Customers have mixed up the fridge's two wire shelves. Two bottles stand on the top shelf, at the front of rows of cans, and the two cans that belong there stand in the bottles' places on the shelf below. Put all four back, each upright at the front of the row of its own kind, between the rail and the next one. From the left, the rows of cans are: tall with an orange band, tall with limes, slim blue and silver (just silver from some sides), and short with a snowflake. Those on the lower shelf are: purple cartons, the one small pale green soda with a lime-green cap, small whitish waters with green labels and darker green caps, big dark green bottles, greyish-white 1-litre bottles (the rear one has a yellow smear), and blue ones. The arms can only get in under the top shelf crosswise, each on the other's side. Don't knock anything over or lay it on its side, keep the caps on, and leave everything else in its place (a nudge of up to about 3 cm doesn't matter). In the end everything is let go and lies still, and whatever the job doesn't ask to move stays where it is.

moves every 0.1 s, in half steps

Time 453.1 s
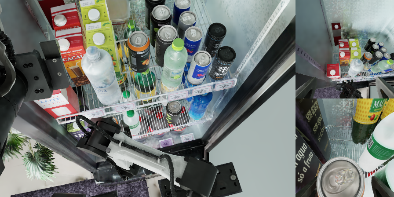C569 R468768330476546585596501526081 L455591306488557581598496518094

R491514507494498499500
R492506503496500501500
R492506503
R492506503
R492506503
R492506501
R492506503
R492506503
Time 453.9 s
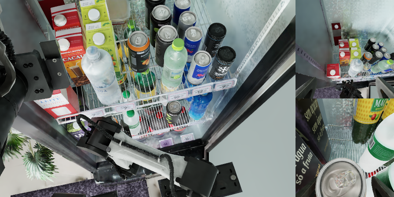C569 R468769330476547585596501526081 L455591306488557581598496518094

R494504501
R494502501
R494500501
R494498501
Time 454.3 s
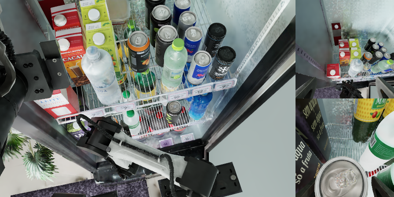C569 R468770330477548584596501526081 L455591306488557581598496518094

R494496503
R496496503
R496496503
R496496503
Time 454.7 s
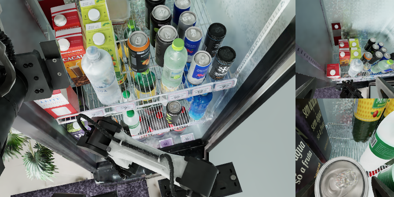C569 R467770330476549584596501527081 L455591306488557581598496518094

R496494501
R496496501
R496496501
R496496501
R496496501
R498496502
R496496501
R498496502
R498496502
R498496502
R498496502
R498496502502500502460
R498496502502500502460
R500498500502500500460
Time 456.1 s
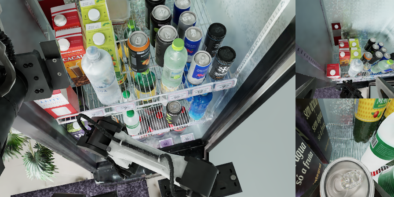C569 R467770330476548584596502527066 L455591306487557581598496518094

R500498500502500500460
R500498500502500500460
R493488505503502504490
R487476510507502509490
R489478511507502509490
R489478511507502509490
R489478511507502509490
R489478511507502509490
R489478511507502509490
R489478511507502509490
R493472505503502504490
R498468502502500500490
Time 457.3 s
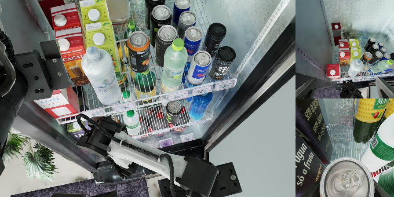C569 R467769330475548584596502527066 L455591306487557581598496518094

R496470501
R489472505
R483476508503500506490
R481478510503500506490
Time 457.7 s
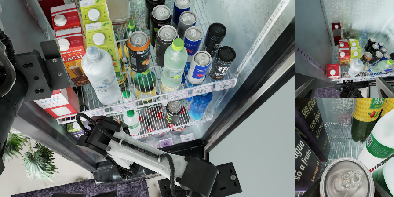C569 R469768329477550584596500527066 L455591306487557581598496518094

R481476510503500506490
R479476509503500506490
R481478510503500506490
R487486506503500504490
R498496502
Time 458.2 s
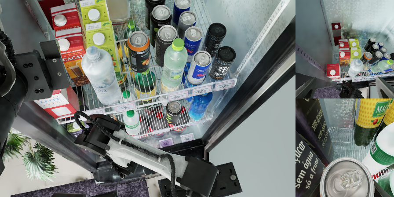C569 R466765331475547585596504527066 L455591306487557581598496518094

R506504497
R508506497
R506506497
R504482499
R504462499497500496490
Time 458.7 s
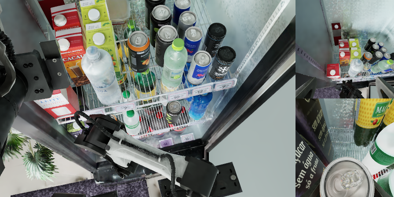C569 R467764331475548584596503527066 L455591306487557581598496518094

R500442482494496499490
R485428472493492507490
R481442447489482505490
R484462423484474500490
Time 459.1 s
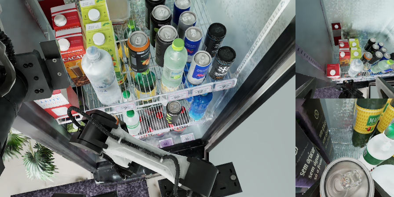C569 R468754326473551582595500531066 L455591306487557581598496518094

R488482422482474498490
R488492422481468492490
R483492425483462488490
R476488422484454486490
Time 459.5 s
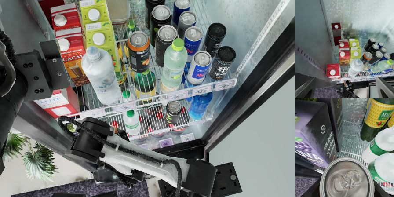C569 R467752315464559572589498546066 L455591306487557581598496518094

R468486417484448486490
R460482418486444486490
R458478422487442488490
R457470426489440491490
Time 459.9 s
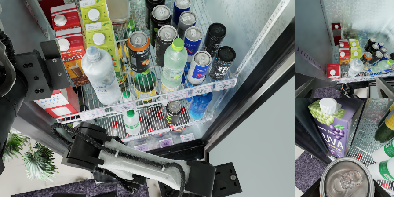C569 R462748305452565558575496566066 L455591306487557581598496518094

R457466428491440493490
R457452426493438495490
R451440423494438501490
R450414433493440507490
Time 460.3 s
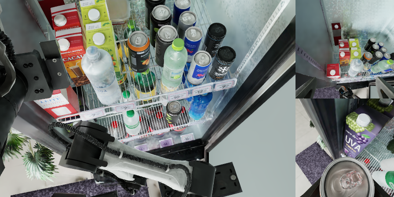C569 R457739297440567543555496583066 L455591306487557581598496518094

R451396443492446513490
R459380454492452519490
R471376462491456521490
R492384469492460517490
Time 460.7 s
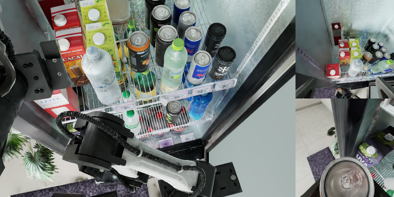C569 R451717293425559531539501592066 L455591306487557581598496518094

R506392469492462515490
R516410468491464509490
R518424468489464505490
R522436469488464500490
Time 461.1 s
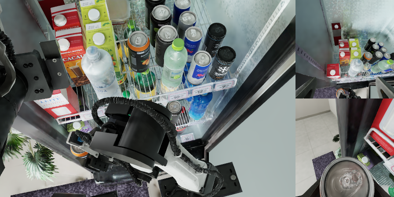C569 R454699294419553524529502596066 L455591306487557581598496518094

R526446467486466496490
R533456462483464494490
R538464458481464492490
R546466455477464491490
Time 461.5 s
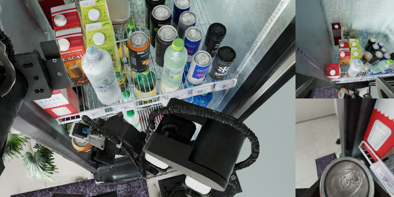C569 R458687295416551518522503597066 L455591306487557581598496518094

R549468452475464491490
R552460454470464494490
R554452455468464496490
R562444459466472498490
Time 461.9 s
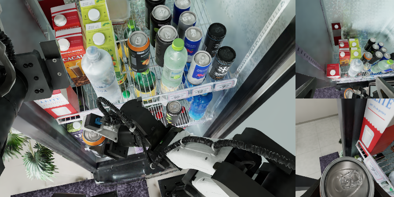C569 R468678296415552512518507598066 L455591306487557581598496518094

R561428465464476501490
R560406488469490506490
R560392508473504509490
R547406510481510510490
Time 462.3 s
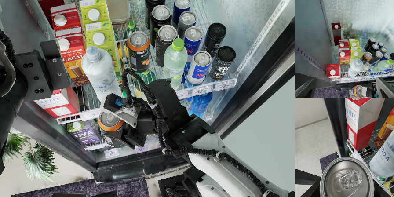C569 R480665304416551520528510595066 L455591306487557581598496518094

R531424506485512508490
R520444505487510506490
R516446514489516505490
R519434537497526508490
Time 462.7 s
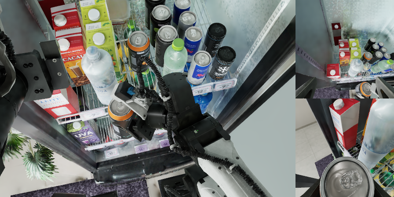C569 R486660308420552531541509591066 L455591306487557581598496518094

R521420553507534511490
R520412563512538514490
R518412567516538516490
R505422555512528516490
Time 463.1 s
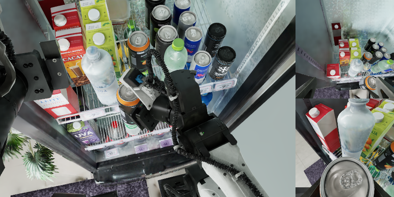C569 R492656316429551549559504581066 L455591306487557581598496518094

R496426544510520517490
R490438527508510515490
R486446516506502513490
R483452508505496511490
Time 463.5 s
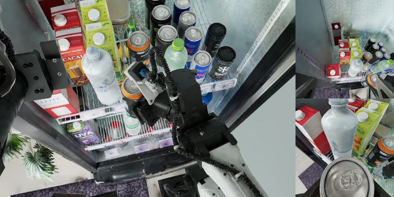C569 R495656320435551556566503575066 L455591306487557581598496518094

R481458504505494511490
R482462502503492510490
R482468500501492508490
R480470497501492508490
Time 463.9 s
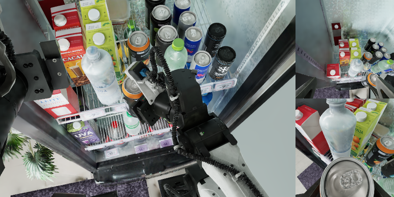C569 R495656320436551557568502574066 L455591306487557581598496518094

R480470497501492508490
R480470497501492510490
R480468495501490510490
R478468495501490510490
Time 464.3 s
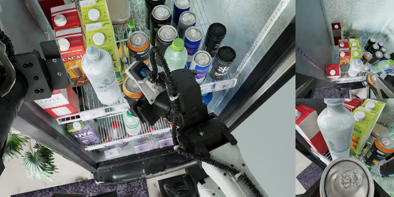C569 R496656320437551558568501573066 L455591306487557581598496518094

R478470495501490510490
R480470495501490510490
R484474498501492508490
R490484499499494506490
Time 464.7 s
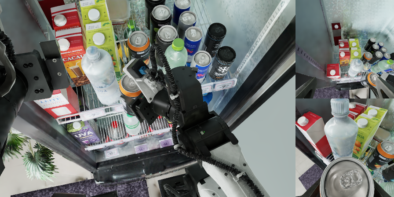C569 R493652320433548556565503576066 L455591306487557581598496518094

R494496499
hold
hold
hold
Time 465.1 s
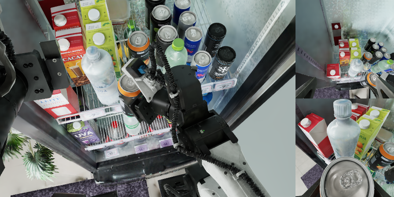C569 R493652320431548554564505576066 L455591306487557581598496518094

hold
R511496524504518501490
R520492545506532501490
R530490564508548501490
R538488578510558501490
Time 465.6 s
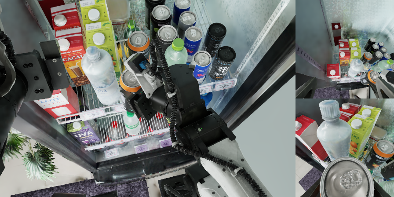C569 R494652324438549561572506569066 L455591306487557581598496518094

R542486582512564502490
R546482584514568504490
R548480583517570506490
R548476581519570507490
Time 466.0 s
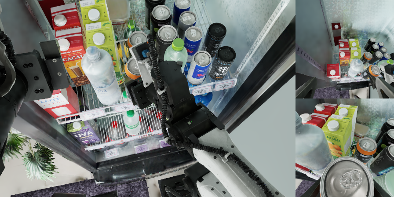C569 R498654333455549575587505549066 L455591306487557581598496518094

R548476579521570509490
R549478575521570509490
R541484570523564511490
R536488565525558511490
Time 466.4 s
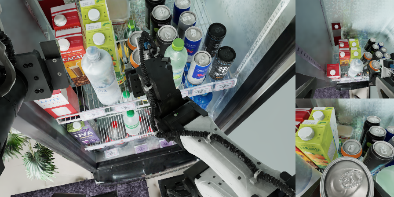C569 R501658341475547584596505526066 L455591306487557581598496518094

R528508548523542509490
R522530531519528507490
R522534515516520504490
R529556498505516495490
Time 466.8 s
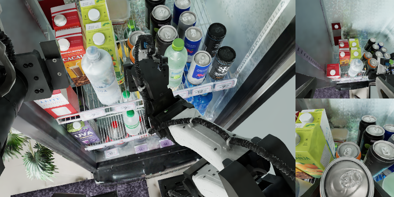C569 R500663346480543588598508519066 L455591306487557581598496518094

R532564490499514490490
R531546492501514490490
R534550486498512488490
R535546482494510487490
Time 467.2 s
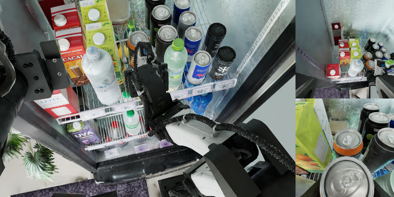C569 R501670344481547586598506519066 L455591306487557581598496518094

R533548480492508485490
R533552478490506485490
R533546480490508485490
R531540480492508487490
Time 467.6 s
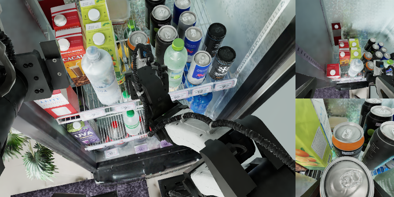C569 R501673344481549585598505519066 L455591306487557581598496518094

R531534482494508487490
R533534482494508487490
R533534482494508487490
R531534482494508487490
R531534482494508487490
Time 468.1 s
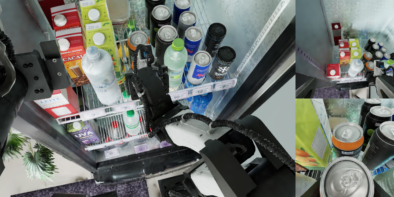C569 R501673344481548586598506519066 L455591306487557581598496518094

R530532484494508487490
R526532485492506487490
R522532485490504487490
R511512491493502491490
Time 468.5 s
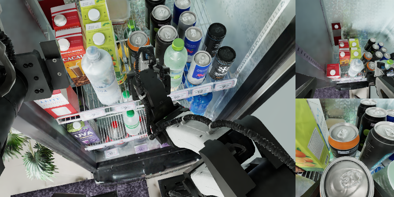C569 R503673344484547587599505516066 L455591306487557581598496518094

R502494498498500498490
R500494498498498498514
R500494498498498498514
R498494498498498498512
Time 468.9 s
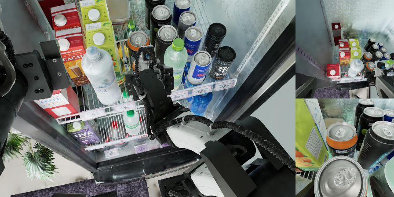C569 R504673343485547587599503515078 L455591306487557581598496518094

R494494497
R494494499
R496494499
R496494499
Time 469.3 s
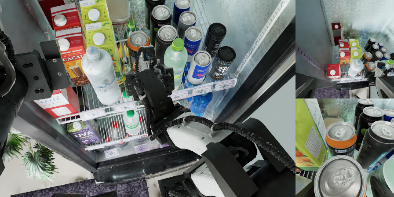C569 R504673343486548587599503515078 L455591306487557581598496518094

R494494501
R494496503
R494496503
R494496503
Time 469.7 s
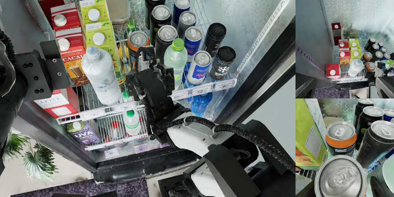C569 R504673343486548586599502515078 L455591306487557581598496518094

R494494503
R494496503
R494496503
R494498501
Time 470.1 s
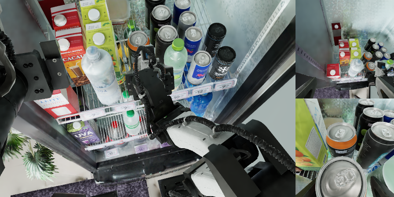C569 R504672343486548587599502515078 L455591306487557581598496518094

R496498501
R496500499
hold
hold
hold
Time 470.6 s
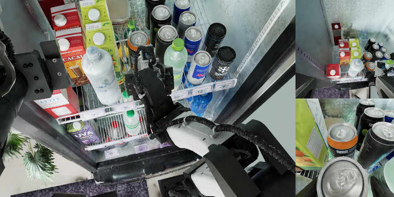C569 R504672343485548586599503516078 L455591306487557581598496518094

hold
R508502487496502499500
R517504474492506497500
R518500466493506495500
R519498462493506495500
R521506460491504493500
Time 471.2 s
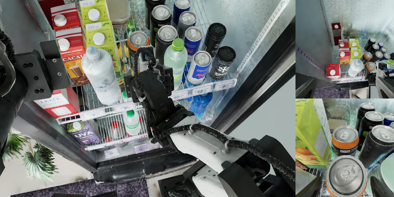C569 R503668340483547586598503518078 L455591306487557581598496518094

R524514457487504492500
R524522451483496492500
R527532447479488489500
R530538439475478491500
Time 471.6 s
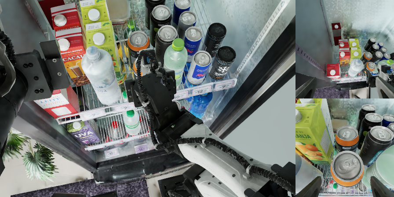C569 R504665336479549585598504522078 L455591306487557581598496518094

R531546433471470490500
R540538441475468491500
R541530449479466493500
R543520467485470494500
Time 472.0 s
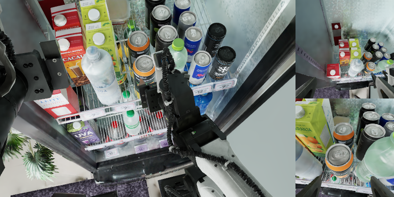C569 R510663332472551581595505530078 L455591306487557581598496518094

R541514479489474495500
R526516485489480495500
R513512490490484497500
R505504495494488499500
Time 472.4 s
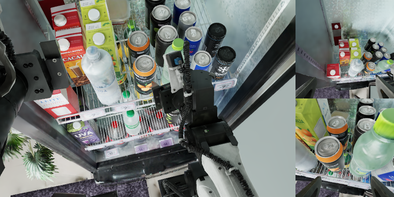C569 R517664331468555577593505535078 L455591306487557581598496518094

R508502499494492499500
R510504501494496499500
R508504499
R508506499496502499500
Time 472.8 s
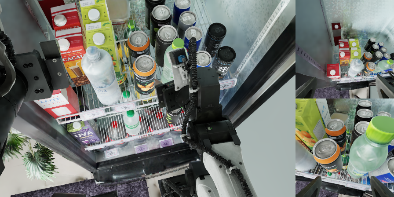C569 R519663332467554578593504536078 L455591306487557581598496518094

R510506499496508499500
R508506499496508499500
R508508499496506499500
R508508499496506499500
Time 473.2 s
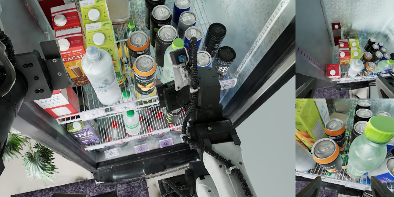C569 R519663332468554578593504536078 L455591306487557581598496518094

R508508499496506499500
R506510499496506499500
R508510499496506499500
R506508499496506499500
R504508499
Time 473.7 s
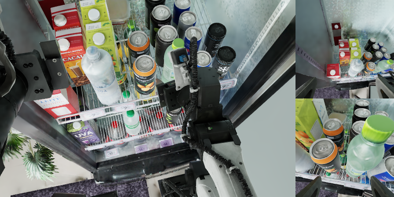C569 R520663333470554578594504534078 L455591306487557581598496518094

R502506498
R501506496
R499506496
R499506496
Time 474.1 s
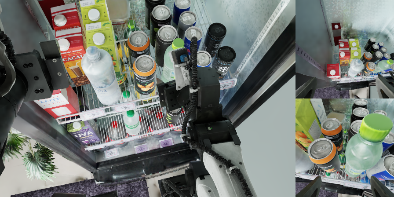C569 R521663333471555578594504533078 L455591306487557581598496518094

R498506498
R500504498
R500504498
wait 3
R494498497500484500500
R490496497500470500500
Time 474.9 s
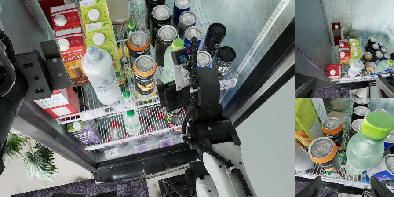C569 R521664332469555577594505534078 L455591306487557581598496518094

R503488508502464500500
R512478520506462499500
R521464541516470498500
R523458555523478497500
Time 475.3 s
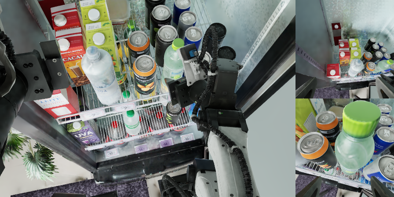C569 R526666335464559572591506541078 L455591306487557581598496518094

R511462544521482497500
R499460554523490497500
R490464561520498499500
R491470555518500498500
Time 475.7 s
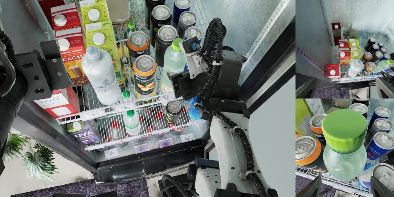C569 R527667341462558572590505544078 L455591306487557581598496518094

R489474553516502500500
R491474551516502500500
R490476549514502500500
R488478543512502500500
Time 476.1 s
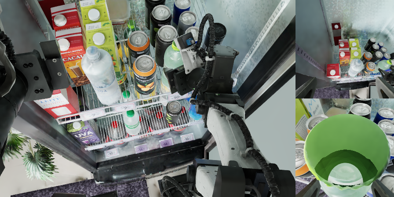C569 R525669344462558572590505544078 L455591306487557581598496518094

R491476539512500500500
R491476537512500502500
R494478533510500501500
R495480522508498501500
